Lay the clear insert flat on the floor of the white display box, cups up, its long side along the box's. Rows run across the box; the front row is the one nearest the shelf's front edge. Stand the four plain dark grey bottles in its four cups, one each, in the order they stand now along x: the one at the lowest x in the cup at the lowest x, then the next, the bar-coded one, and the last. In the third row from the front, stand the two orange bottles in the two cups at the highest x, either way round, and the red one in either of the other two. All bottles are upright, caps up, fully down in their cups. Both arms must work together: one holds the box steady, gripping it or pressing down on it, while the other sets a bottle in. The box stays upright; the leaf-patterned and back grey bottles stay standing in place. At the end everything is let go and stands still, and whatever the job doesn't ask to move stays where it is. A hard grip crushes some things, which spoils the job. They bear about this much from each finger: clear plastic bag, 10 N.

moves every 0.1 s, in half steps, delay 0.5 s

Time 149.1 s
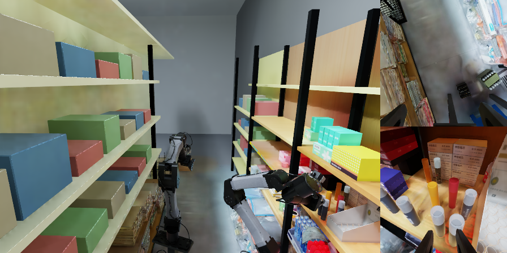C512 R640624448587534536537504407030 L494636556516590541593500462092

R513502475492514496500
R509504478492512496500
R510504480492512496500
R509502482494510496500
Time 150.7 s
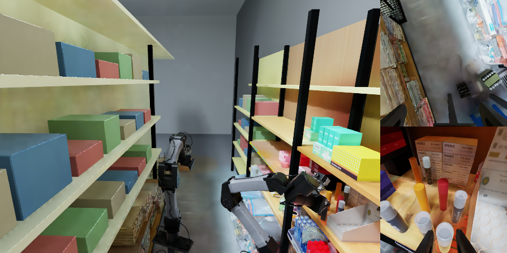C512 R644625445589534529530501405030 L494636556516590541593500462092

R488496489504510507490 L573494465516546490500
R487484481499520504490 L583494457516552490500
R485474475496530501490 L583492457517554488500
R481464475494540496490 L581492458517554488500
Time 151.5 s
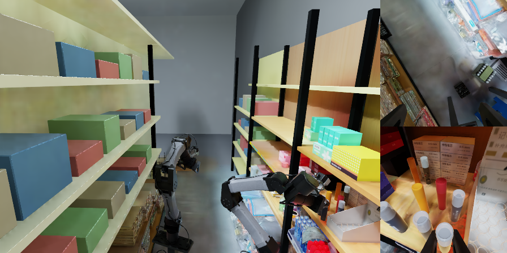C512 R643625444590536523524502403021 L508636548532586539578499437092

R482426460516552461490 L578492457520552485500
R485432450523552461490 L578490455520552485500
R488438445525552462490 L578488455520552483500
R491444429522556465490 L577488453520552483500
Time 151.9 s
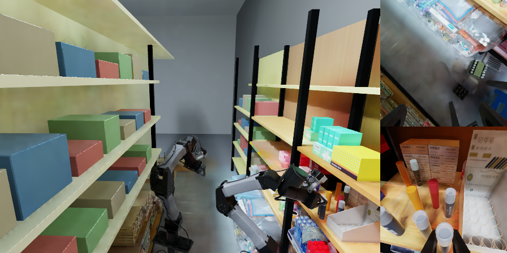C512 R639620445594532508509499400021 L519637541545583534559501420092

R489448424518558466490 L577488453521552482500
R490458419516560471490 L576488451521552480500
R490466421513562477490 L576486449523552480500
R491474423511562482490 L576484449522552478500
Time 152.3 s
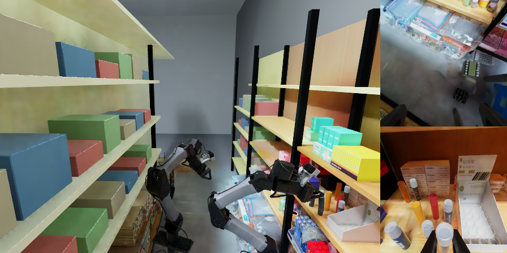C512 R638613444598518496495507400021 L529638533556579526537504407092

R495482422508564487490 L575484447522552478500
R498494425506564494490 L575482447524550477500
R500504432506562498490 L578484444524550477500
R499508446503552501490 L580486443523550475500
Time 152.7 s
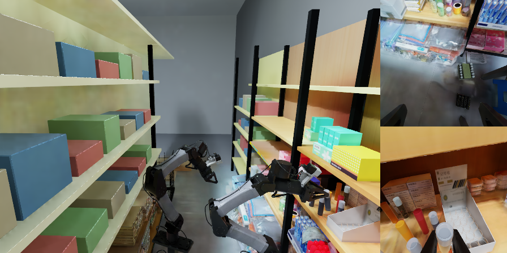C512 R639610438597510476475516405021 L540639526565574516514509401092

R497510454499546504490 L581488445523550475500
R499510465497538505490 L583492445523548475500
R502510474496530506490 L584492442523548475500
R497504480497522503490 L583490440525548473500
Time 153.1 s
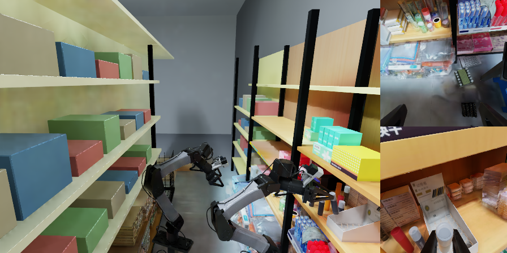C512 R640609430588509453452519414021 L550638517573568505490518402092

R495500485497516499490 L583488440524548471500
R492498488499512498490 L583488438525546468500
R493498492499508498490 L583488434525546468500
R495498491499508498490 L560488452519532475500
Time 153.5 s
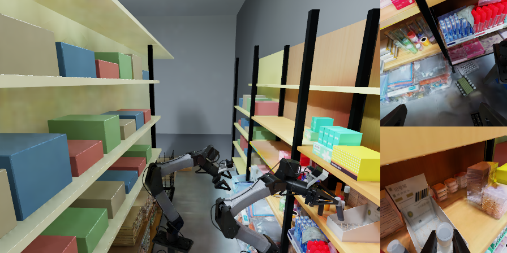C512 R642611426578512439438516423021 L561638508578562493470529409092

R496498493499506498490 L560486452520532472500
R496500495 L563488449521532470500
R497500497 L554492454517528475500
R499502498 L559496450517530475500
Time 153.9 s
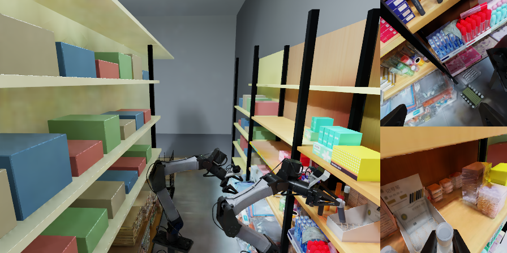C512 R642612425576511436435515426021 L572639499582555481454542421092

L564492447519530470500
L554490452516528473500
L558490447518528471500
L561484443520528466500
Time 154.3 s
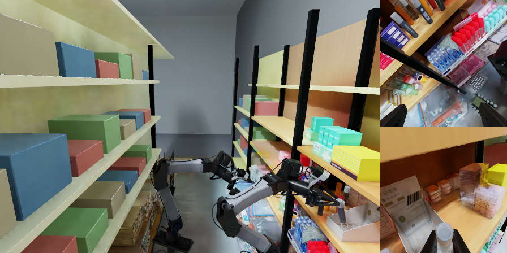C512 R641611424574511434433516427021 L581638492584549474449553432092

L552484449517526469500
L557484445518526466500
L563478443519526462500
L554476448516522465500
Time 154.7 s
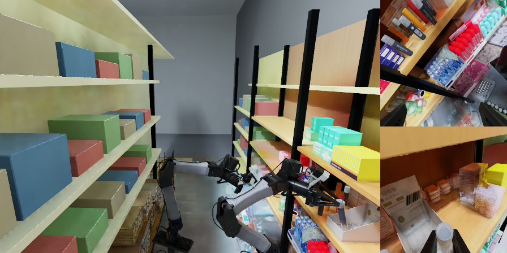C512 R641611424574511434433516428021 L588639487584544468446562443092

L559474444517524463500
L564462440519524456500
L556458447516520459500
L560460442517520456500
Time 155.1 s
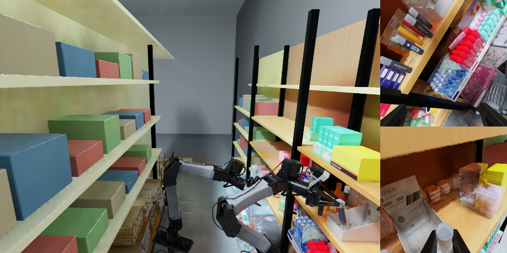C512 R641611424574511434433516428021 L597641479584537462447572454092

L564456440518520452500
L557454449514518455500
L557458445514518455500
L560458440515518451500
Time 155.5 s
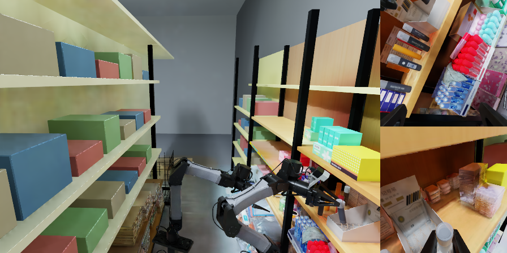C512 R641611424574511434433516428021 L605643471584532456451580465092

L552454447512514456500
L554462442514514453500
L558462440512514449500
L549460452510510454500
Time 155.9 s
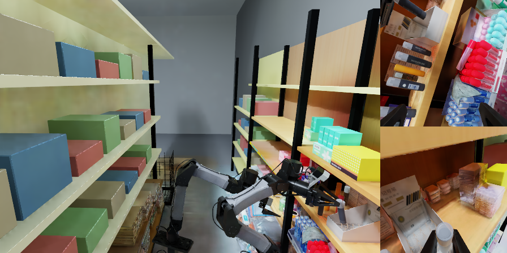C512 R641611424574511434433516428021 L613644465584523451461588474092

L550468447511510452500
L549466445511508450500
L543460454508506455500
L538472456506506462500
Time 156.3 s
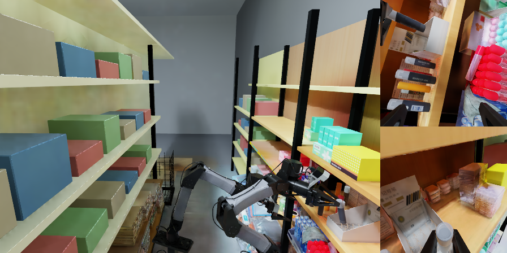C512 R641611424574511434433516428021 L622642457584512447475595482092

L531476462505504465500
L534476463503504465500
L528486465503502472500
L520486472502502476500
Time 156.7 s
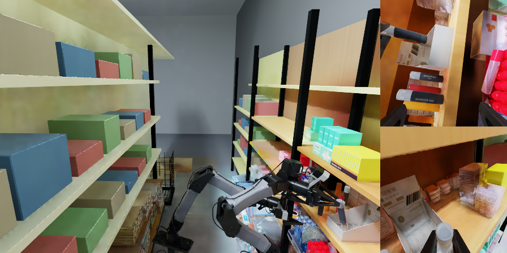C512 R641611424574511434433516428021 L630642449582501443490599488092

L518484477502502480500
L517484482501500483500
L517490482499500485500
L516498480500500487500
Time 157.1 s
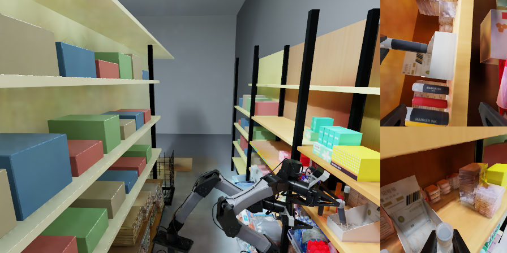C512 R641611424574511434433516428021 L635642444580494440501600490092

L516502480500500487500
L515500482498500488500
L513494487498500488500
L509490490499500490500
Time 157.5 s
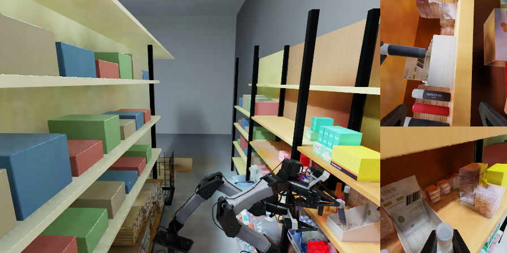C512 R641611424574511434433516428020 L637642442579490440505599491092

L508486491499498490500
L506488492499498490500
L506490492499498490500
L506490492499498490500
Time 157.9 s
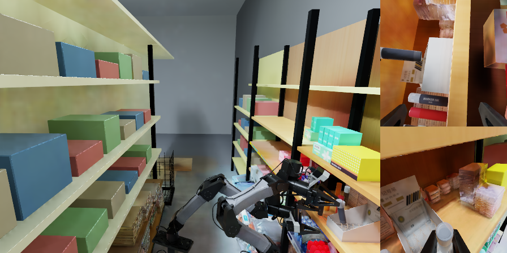C512 R641611424574511434433516428020 L638644440578490439506599491092

L506492494499498492500
L506496498
L503498501
hold
